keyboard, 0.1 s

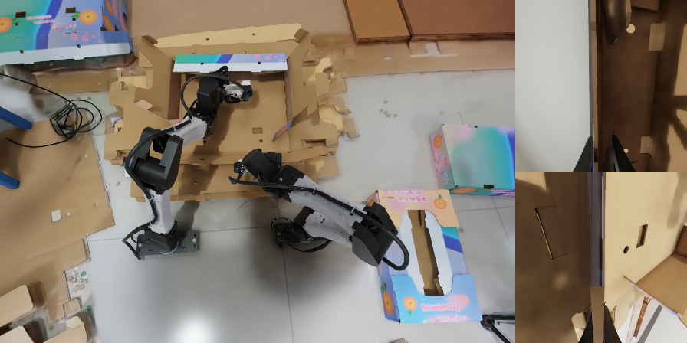R 69 886 388, 3 70 71, -2 -71 70, 3. L -88 811 686, 23 15 96, 2 99 -16, 14. Camera 1017, 3 93 36, 100 -3 0

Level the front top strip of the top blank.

R> x3 L> a3 r1 s5
